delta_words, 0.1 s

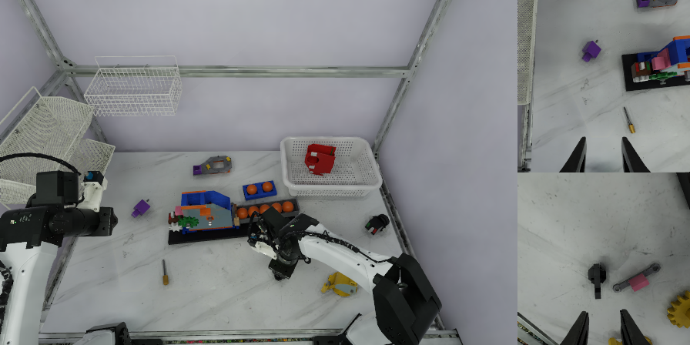R 83 808 328, -4 99 9, 47 -6 88, 30. L -372 622 365, 0 85 52, 100 -1 2, 31. Camera 891, 1 76 65, 100 -1 0

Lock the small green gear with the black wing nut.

R right 7 down 10 near 10 tipnear 4 tipright 2 open 1 L right 0 tipaway 0 close 1
